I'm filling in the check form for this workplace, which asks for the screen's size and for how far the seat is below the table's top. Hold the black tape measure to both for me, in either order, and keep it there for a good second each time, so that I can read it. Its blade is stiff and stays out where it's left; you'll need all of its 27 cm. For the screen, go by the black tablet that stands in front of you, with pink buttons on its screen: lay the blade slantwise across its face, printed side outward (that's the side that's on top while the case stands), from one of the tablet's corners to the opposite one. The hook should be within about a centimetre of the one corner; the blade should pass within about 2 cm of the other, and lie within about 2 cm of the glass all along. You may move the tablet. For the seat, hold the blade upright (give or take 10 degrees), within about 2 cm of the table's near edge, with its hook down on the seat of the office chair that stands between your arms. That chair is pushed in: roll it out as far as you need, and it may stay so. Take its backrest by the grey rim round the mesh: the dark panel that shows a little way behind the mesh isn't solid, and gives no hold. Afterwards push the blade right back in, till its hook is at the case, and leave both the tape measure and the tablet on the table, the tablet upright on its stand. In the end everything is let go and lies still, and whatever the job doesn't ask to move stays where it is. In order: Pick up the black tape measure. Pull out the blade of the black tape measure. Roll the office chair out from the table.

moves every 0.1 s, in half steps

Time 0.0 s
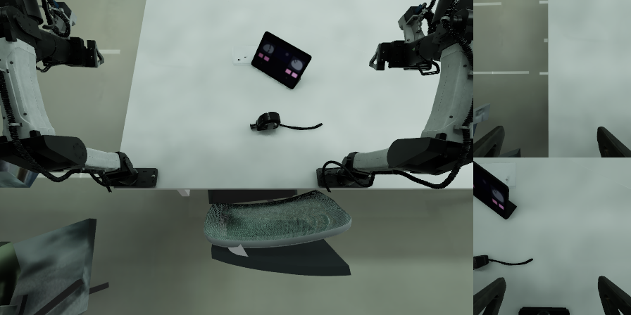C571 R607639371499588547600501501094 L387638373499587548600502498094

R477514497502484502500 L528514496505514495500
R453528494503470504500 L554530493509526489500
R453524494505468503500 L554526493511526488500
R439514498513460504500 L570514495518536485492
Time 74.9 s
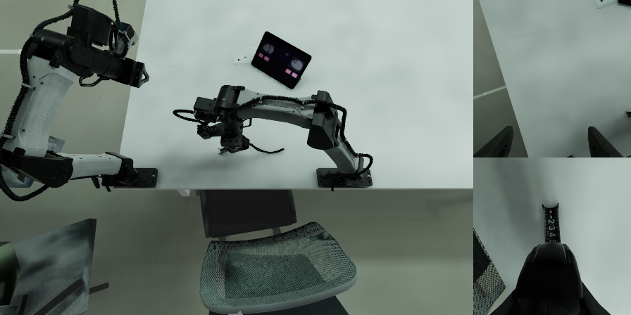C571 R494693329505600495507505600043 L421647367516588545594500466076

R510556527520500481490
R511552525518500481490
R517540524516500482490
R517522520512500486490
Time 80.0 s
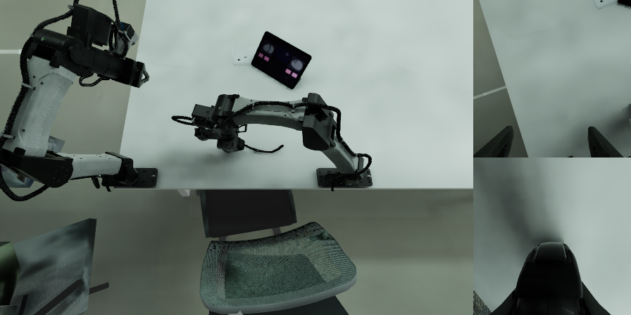C571 R489702332500600502509498600043 L421647367516588546594500466076

R410428520507498568490
R406422523508500572490
R405416525508500574490
R403408525508500576490
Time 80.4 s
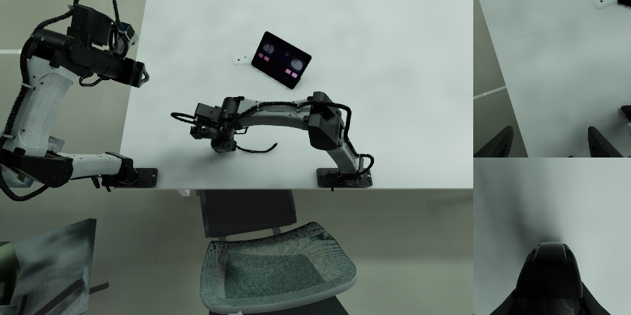C571 R481703332481598503509499600043 L421647367516588546594500466076

R399400526510500577490
R399392528511500579490
R399382530511500581490
R415380528510500571490
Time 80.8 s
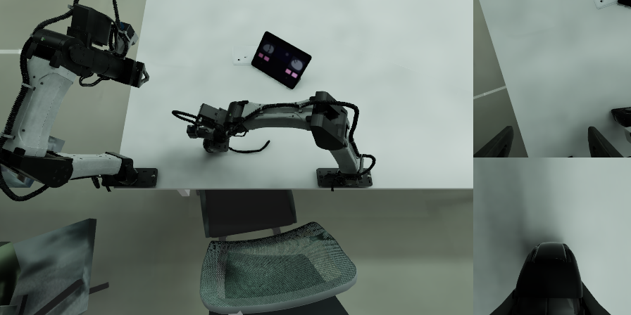C571 R474704332464593503508500600043 L421647367516588546594500466076

R411370528510500575490
R423368529511500565490
R435370527510502557490
R445368528509502551490
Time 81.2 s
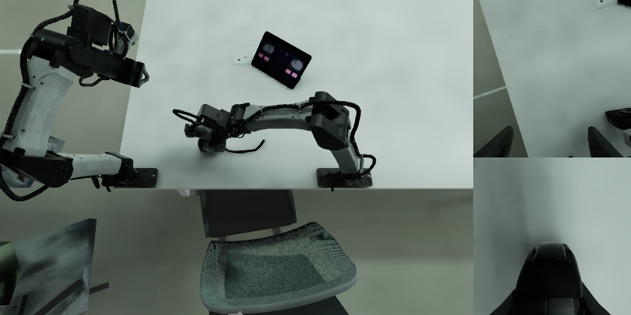C571 R470704332454589504508500600043 L421647367516588546594500466076

R435362529510502561490
R441364528510502559490
R445366528510502555490
R449364527511502551490
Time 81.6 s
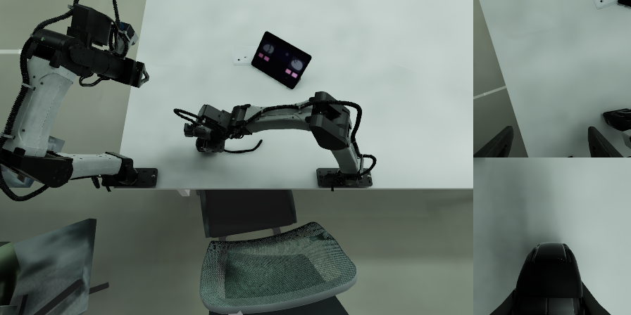C571 R468704333450586504508501600043 L421647367516588546594500466076

R453364529511500549490
R444356530510500561490
R445358528510500559490
R447362527512502555490
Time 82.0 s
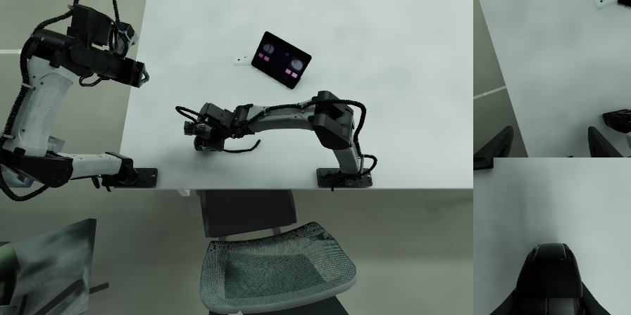C571 R466701333444583504508501600043 L421647367516588546594500466076

R437360527513502563490
R461394522509502551490
R484424516507502539490
R502446514506502527490
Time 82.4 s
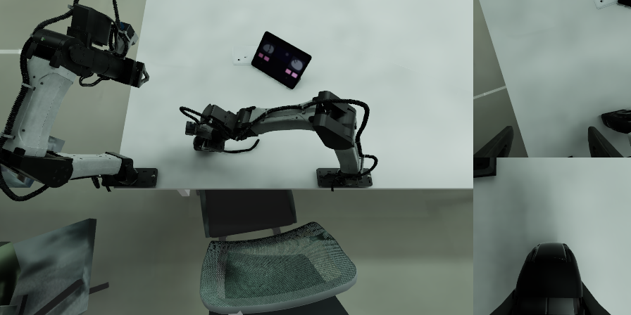C571 R467703333441580504509502600043 L421647367516588546594500466076

R508454515505502522490
R496438519505502525490
R485428520506502527490
R481430521505502524490
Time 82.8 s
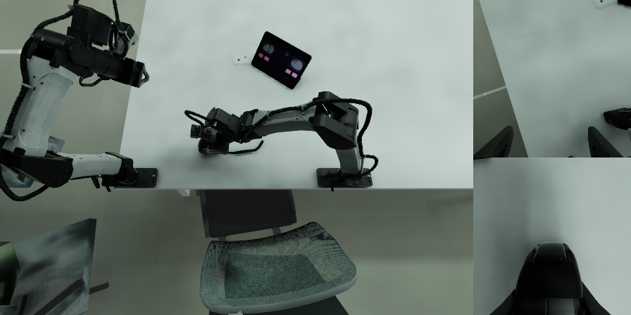C571 R470706332441581503509502600043 L421647367516588546594500466076

R483436521507502519490
R483442521506502517490
R485450520506502515490
R487458522506502511490
R489466522505502509490
R491474521505502507490
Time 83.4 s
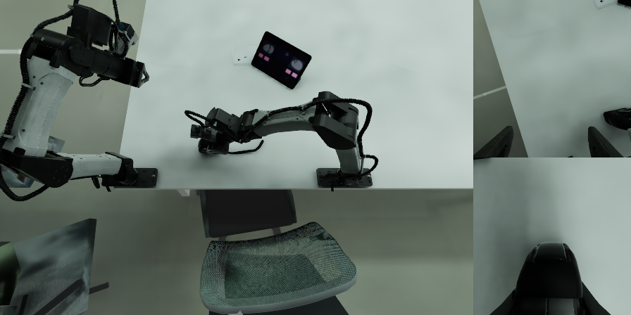C571 R470706332441581503509502600043 L421647367516588546594500466076

R491482521505502505490
R493488521506502503490
R493488521506502503490
R495494521506502503490
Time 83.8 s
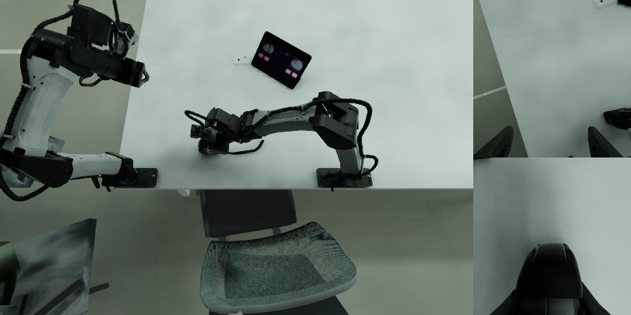C571 R470706332441581503509502600043 L421647367516588546594500466076

R495500521505502503490
R497502521505502503490
R497508521505502503490
R499514520505502503490
R499514520505502503490
R499514520505502503490
R499512520505502503490
R499512520506502503490
R499514520505502503490
R499512520505502503490
R499512520505502503490
R499512520505502503490
R499512520505502503490
R499514520505502503540
R499512520506502503540
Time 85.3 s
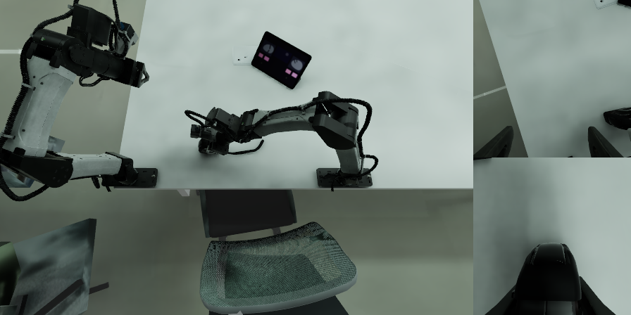C571 R470707332441581503509502600064 L421647367516588546594500466076

R499512520506502503535
R500506514
R497496506
R496494503
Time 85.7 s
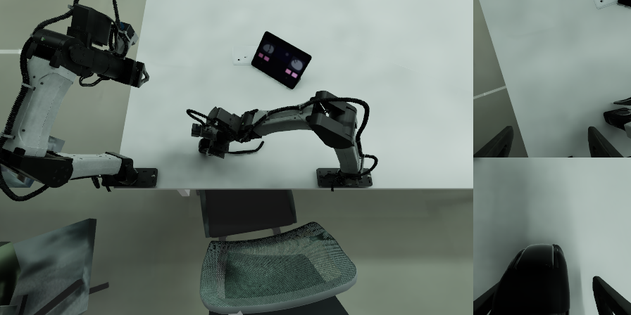C571 R469708334440580504509501600083 L421647367516588546594500466076

R500496502
R515460492500500498500
R530422484497498496500
R548386479
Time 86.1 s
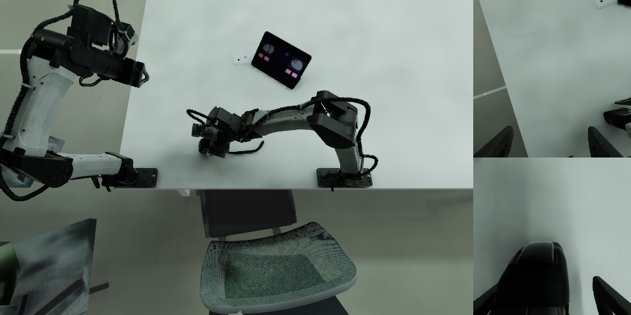C571 R471707334441581504509501600083 L421647367516588546594500466076

R560352478496498499500
R570342480
R582354483
R595374487495498495500
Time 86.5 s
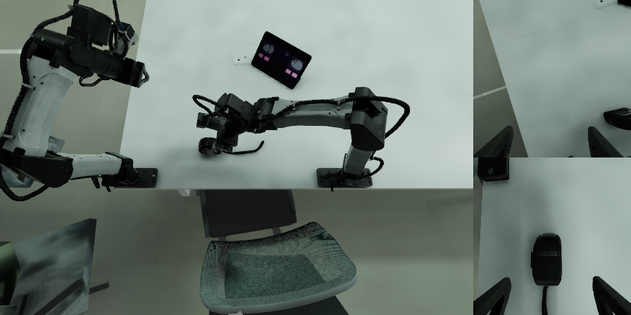C571 R479685333439579506509500600083 L421647367516588546594500466076

R603386488493498493500
R611392485493498493500
R616394480493496495500
R588424476491494495500
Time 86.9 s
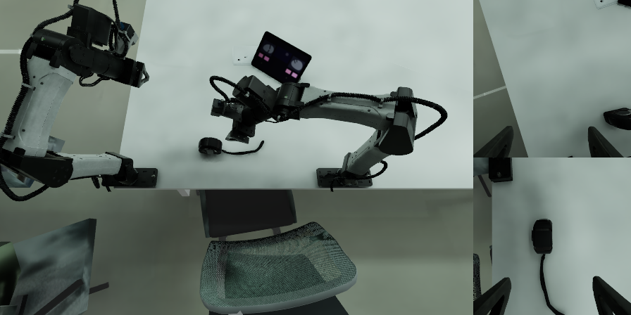C571 R492669335439579508511498599083 L421647367516588546594500466076

R559456474491494495500
R535486473491494493500
R525492476491494493500
R521488477492494497500
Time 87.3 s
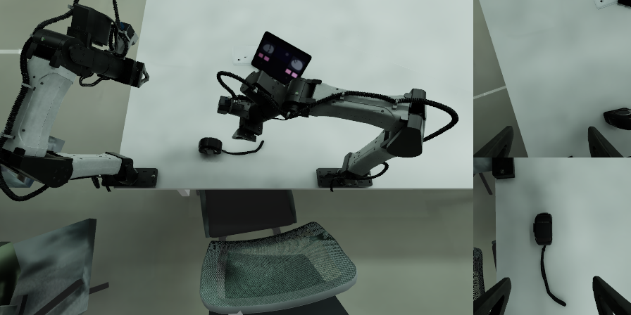C571 R496668334441580507510499599083 L421647367516588546594500466076

R517486479492494497500
R514484482494496499500
R511480488
R503478494
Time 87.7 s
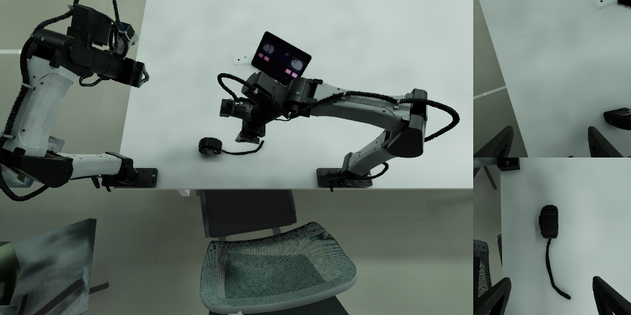C571 R498668332443582503508502600083 L421647367516588546594500466076

R498478498
R494484501
R494492501
hold
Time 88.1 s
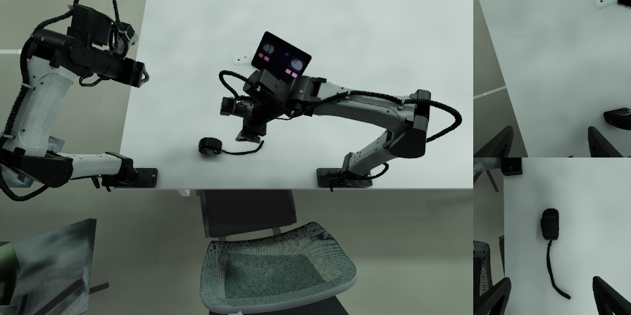C571 R498666331442581503508502600083 L421647367516588546594500466076

hold
hold
hold
hold
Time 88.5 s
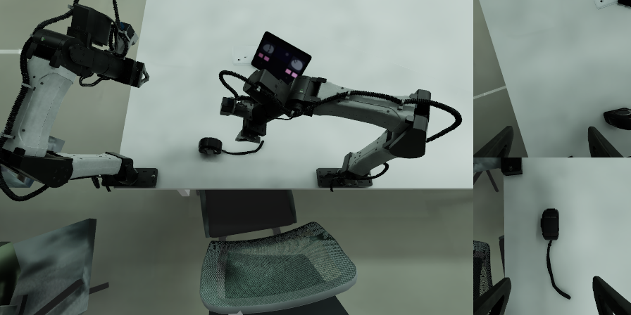C571 R498666331442581503508502600083 L421647367516588546594500466076

hold
hold
hold
hold
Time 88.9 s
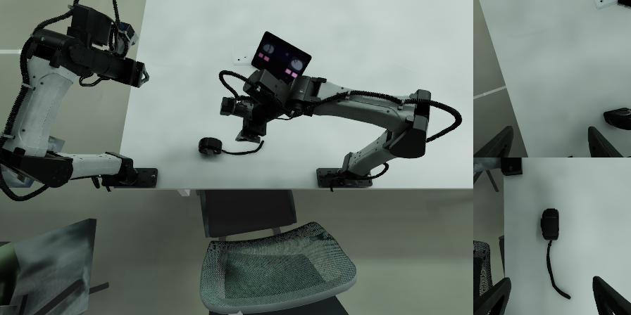C571 R498666331442581503508502600083 L421647367516588546594500466076

hold
hold
hold
hold
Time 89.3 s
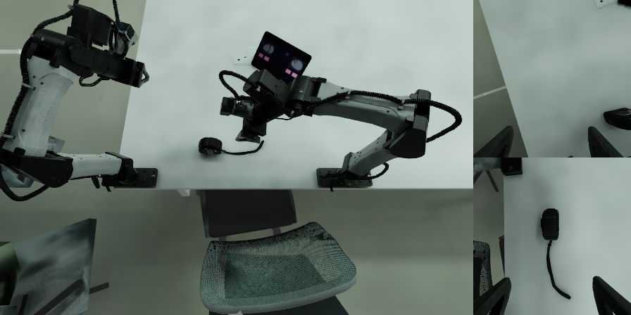C571 R498666331442581503508502600083 L421647367516588546594500466076

done
